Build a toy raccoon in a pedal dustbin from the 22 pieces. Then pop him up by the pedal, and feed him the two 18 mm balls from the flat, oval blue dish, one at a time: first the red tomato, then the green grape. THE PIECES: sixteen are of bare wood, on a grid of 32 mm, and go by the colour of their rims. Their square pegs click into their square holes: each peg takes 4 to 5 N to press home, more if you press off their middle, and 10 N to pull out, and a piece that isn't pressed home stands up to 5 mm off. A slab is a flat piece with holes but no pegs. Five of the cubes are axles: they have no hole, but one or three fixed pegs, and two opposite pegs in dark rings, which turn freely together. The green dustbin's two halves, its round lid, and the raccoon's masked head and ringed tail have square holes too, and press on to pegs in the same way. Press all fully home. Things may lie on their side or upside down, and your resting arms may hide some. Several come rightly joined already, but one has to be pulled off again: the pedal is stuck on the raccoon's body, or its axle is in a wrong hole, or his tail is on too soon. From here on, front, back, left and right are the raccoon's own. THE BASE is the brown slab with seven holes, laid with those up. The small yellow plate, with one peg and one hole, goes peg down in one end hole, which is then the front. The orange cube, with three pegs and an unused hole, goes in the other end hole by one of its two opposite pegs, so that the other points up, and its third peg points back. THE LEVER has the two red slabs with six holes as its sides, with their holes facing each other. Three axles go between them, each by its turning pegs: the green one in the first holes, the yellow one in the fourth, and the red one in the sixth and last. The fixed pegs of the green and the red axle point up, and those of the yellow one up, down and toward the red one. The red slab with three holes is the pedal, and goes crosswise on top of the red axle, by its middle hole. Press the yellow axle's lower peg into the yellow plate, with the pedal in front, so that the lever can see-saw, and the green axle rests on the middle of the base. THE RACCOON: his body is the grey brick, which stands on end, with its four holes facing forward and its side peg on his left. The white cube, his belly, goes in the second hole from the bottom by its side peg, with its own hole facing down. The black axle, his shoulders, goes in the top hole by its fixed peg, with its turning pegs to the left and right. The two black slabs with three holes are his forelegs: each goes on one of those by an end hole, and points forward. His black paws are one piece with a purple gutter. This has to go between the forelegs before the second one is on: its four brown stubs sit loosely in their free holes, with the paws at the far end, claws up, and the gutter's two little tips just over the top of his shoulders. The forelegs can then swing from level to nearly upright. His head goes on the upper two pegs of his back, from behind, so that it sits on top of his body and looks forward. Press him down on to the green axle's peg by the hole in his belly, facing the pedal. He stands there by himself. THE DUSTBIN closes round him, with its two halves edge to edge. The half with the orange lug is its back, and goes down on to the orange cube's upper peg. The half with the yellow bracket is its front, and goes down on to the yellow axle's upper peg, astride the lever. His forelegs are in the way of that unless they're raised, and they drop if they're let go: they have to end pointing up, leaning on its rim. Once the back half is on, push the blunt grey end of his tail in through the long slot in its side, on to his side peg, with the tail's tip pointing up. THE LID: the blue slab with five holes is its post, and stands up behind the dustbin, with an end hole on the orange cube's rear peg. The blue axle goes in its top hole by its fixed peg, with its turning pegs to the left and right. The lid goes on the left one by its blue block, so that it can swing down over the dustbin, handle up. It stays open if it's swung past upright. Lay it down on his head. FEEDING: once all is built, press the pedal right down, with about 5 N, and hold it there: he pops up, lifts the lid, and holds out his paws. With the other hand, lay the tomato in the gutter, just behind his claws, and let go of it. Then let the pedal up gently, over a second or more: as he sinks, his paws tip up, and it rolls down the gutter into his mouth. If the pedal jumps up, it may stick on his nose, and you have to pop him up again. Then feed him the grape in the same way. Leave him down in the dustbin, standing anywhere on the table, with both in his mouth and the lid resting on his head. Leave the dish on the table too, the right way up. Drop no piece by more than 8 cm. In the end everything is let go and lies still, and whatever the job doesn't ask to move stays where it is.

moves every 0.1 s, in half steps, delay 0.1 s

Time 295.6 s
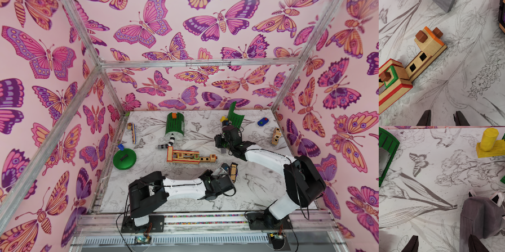C552 R541695388480563575598512516051 L524708338510571569569545444026

R512504580539494503500 L453470510472522519500
R520500578540496500500 L445466504468524520500
R528496577541496498500 L435464501464528519500
R519494557534496500500 L451466498471524513500
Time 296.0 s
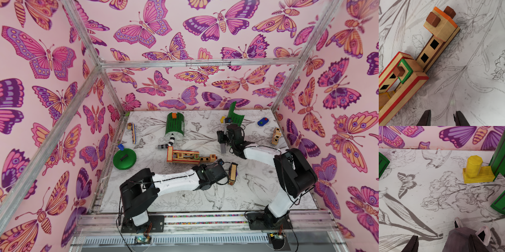C552 R547697400482551584598508517051 L514706341505581559559545433026

R521496550533496498500 L445462492468526512500
R522496544533496498500 L440462483464530511500
R515498535527494498500 L450466482467526508500
R517506537524496497500 L443458478466526504500
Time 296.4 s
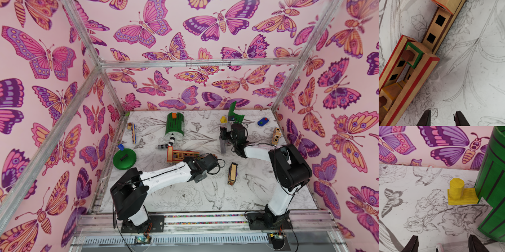C552 R552696407483540590599504516051 L506703342502588548550540423026

R514504540524496497500 L442458468461530503500
R504504534520496498500 L453462468466526500500
R499506538515496500500 L451460469463528497500
R490494543515496502500 L452464467460532493500
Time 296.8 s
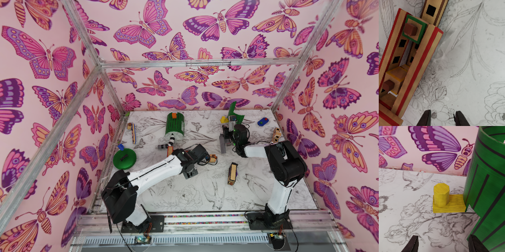C552 R557699412486534593599499516051 L494699341501595532540529413026

R487490546516494504500 L454470474454536487500
R487496540514496504500 L461472483454538480500
R489500524509496503500 L478478488456540472500
R488500516507496504500 L489484493456542465500
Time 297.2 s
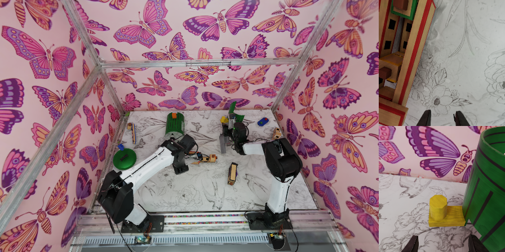C552 R557699418486531594599498516051 L485697341506599513530511405026

R489496512507496504500 L496488499459540460500
R488496510507496504500 L497484505463538453500
R488498510507496504500 L499474509470536444500
R488498510507496504500 L500466513477534440500
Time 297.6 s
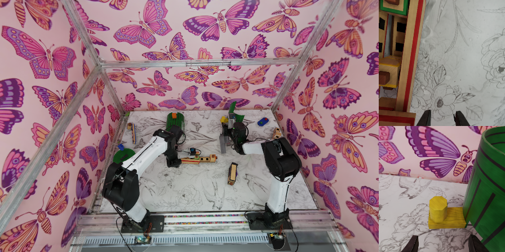C552 R557699418486531594599498516051 L480698346520598494518490402026

R488498510507496504500 L499460517485530436500
R488498510507496504500 L500456519490526432500
R488498510507496504500 L497452524496520432500
R490500507505496503500 L495448525502516432500
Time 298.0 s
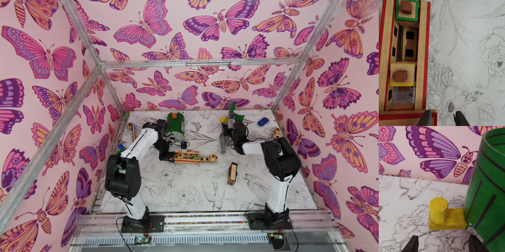C552 R556699419485530594599499516051 L476697351539591485506481402026

R493496504 L494444527507512435500
R494494502 L494442527510510436500
R496494501 L493442525512506442500
R498496501 L494444523513504446500
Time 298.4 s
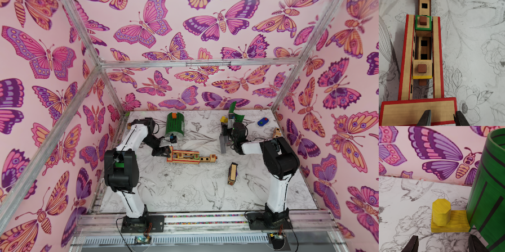C552 R556699419484528595599499517051 L470694359560578486496485401026

R498496501 L504450511508502458500
R498496501 L505452509507500462500
L505454509506498465500
L501454510507496467500
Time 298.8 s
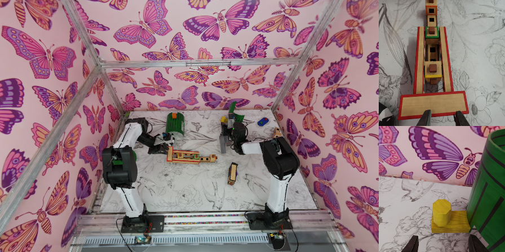C552 R555699419484528595598499517051 L467691362569571489493491401026

L499456511505496469500
L502458508504496472500
L502458508504496472500
L506462505501496475500
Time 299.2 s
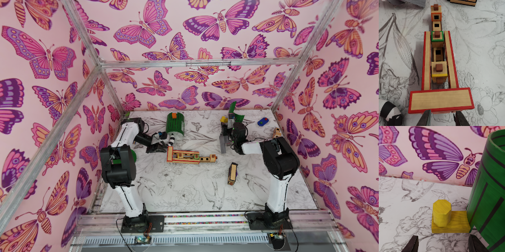C552 R555699419484528595598499517051 L465690364575566492493496400026

L504462505501494475500
L504460507501494477500
L506462505501494477500
L507464502500496479500
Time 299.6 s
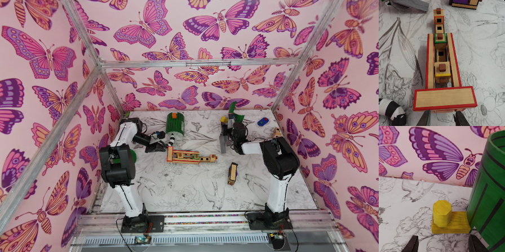C552 R555699419483528595598499517051 L464689365577563494493498400026

L508466500498496480500
L510466499497496482500
L510466499497494482500
L510466499497494482500
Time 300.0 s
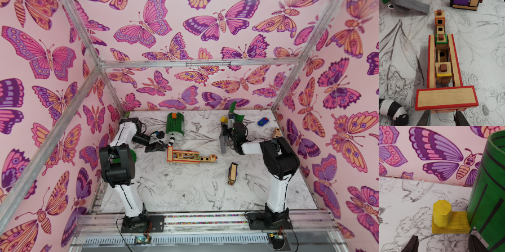C552 R555699419483528595598499517051 L464689365578562494493500400026

L510466499497494482500
L510466499497494482500
L510466499497494482500
L508466498497494482500
L508470498497496484500
L508476500498498488500
L508480500499498490500
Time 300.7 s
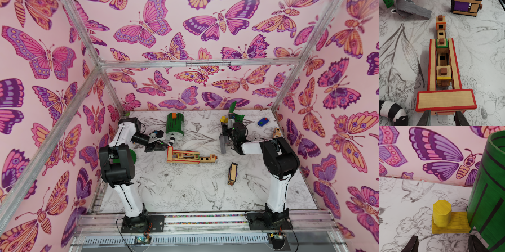C552 R555699419483528595598499517051 L464687365580560495495499400026

L506482500500498492500
L506484500500498492500
L506484500500498492500
L506484500500498492500
L506484500500498492500
L506484500498498492500
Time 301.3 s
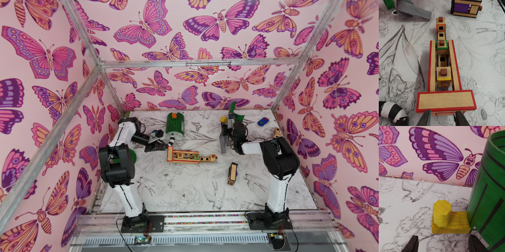C552 R555699419483528595598499517051 L464687365581559495495499400026

L506486500498498494500
L504490499
L504496499
L502496499
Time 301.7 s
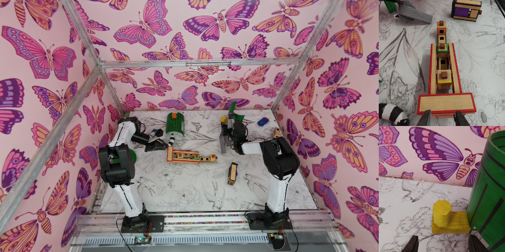C552 R555699419483528595598499517051 L465685365582557495495499400026

L502496499
L501496498
R496500516502498501487 L501496498
R494498527503496503487 L501496498
R492502530503496503493 L502496499
R497518526 L502496499
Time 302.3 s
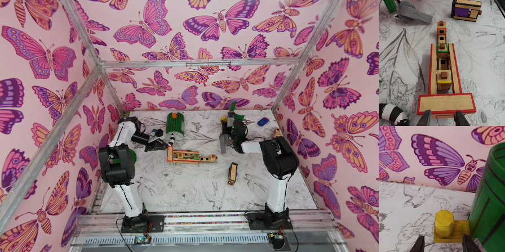C552 R554697421482526595598500518039 L465685365582557495495499400026

R500530519
R500532519
R501528516
R501528516495500497500
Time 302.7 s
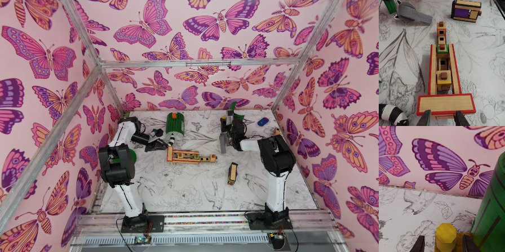C552 R553696426481523595598501520039 L465685365582557495495498400026

R503530516493500498500
R502534514493500498500
R504534507491502497500
R505536503491502497500
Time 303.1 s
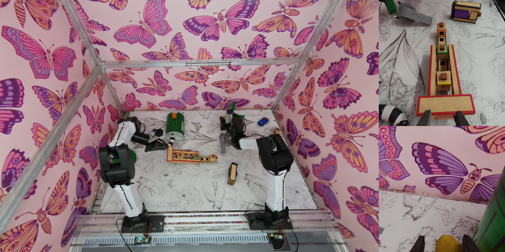C552 R552696429481522596598501520039 L465685365583556495496498400026

R506534500491502497500
R506534498491502497500
R506536498491502497500
R506536498491502497500
R506536498491502497500
R506536498491502497500
R506536498491502497500
R506532498491500497500
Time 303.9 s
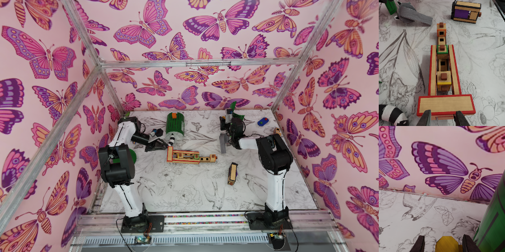C552 R552697429481522596598501520039 L465685365583556495496498400026

R506520498493500498500
R504508499
R504502499
hold
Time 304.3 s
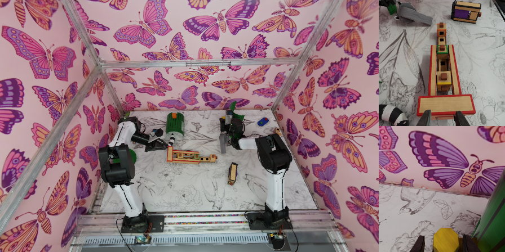C552 R553700429481525595598500520039 L465685365583556495496498400026

hold
R502502499500500500462
R502502499500500500462
R502502499500500500479
R502502499500500500479
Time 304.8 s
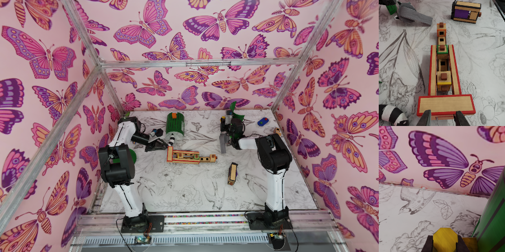C552 R553700429481525595598500519022 L465685365583556495496498400026

R502502499500500500479
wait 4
R496478499
R489454497499498498490
R472422492498496494490
R456390486498494492490
R436384476499492490490
R413380470507488488490
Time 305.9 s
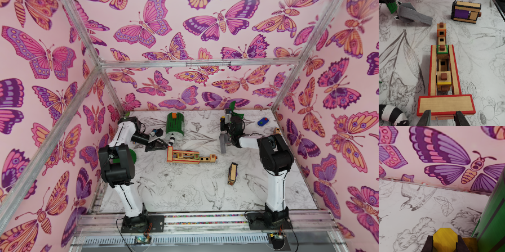C552 R551699428481532593598499521022 L465685365583556495496498400026

R407384468510488486490
R410398465512488484490
R417406462511490482490
R421406461514490483490
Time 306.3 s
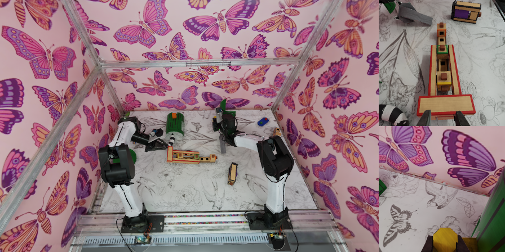C552 R538694423476537590596493529022 L465685365583556495496498400026

R421400459516490483490
R420396457518490484490
R422392457521490485490
R425392454521490485490
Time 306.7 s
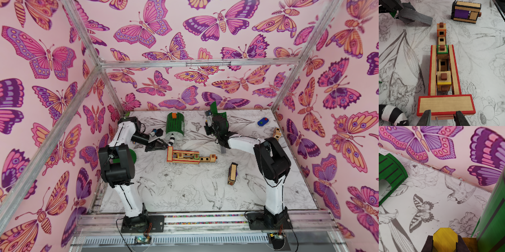C552 R524694415473544586591482538022 L465685365583556495496498400026

R427392451521490485490
R430392448519490488490
R431392446519492488490
R432392443520494490490
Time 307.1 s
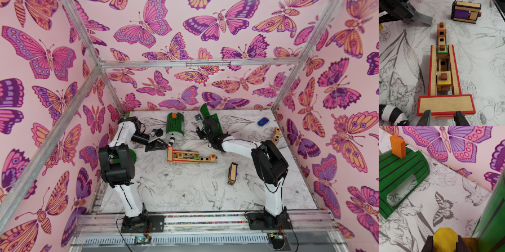C552 R511692407470546583584472546022 L465685365583556495496498400026

R436394442520494490490
R440396439518502497490
R445398435515508502490
R447398435514514506490
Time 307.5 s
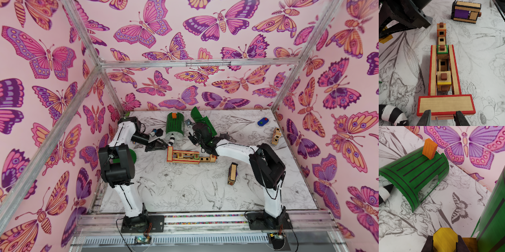C552 R500690397470549582578464550022 L465685365583556495496498400026

R452400433514528519490
R460406431513542529490
R472414435515550537490
R482424441514552540490
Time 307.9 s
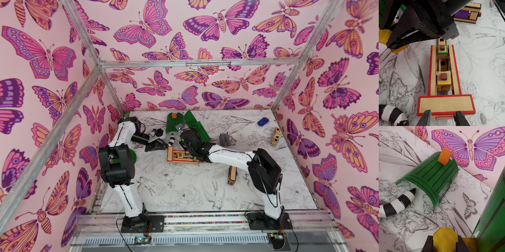C552 R490685385474546585583466544022 L465685365583556495496498400026

R492438448514552540490
R498448453515550537490
R501458454517546535490
R501464454518542530490
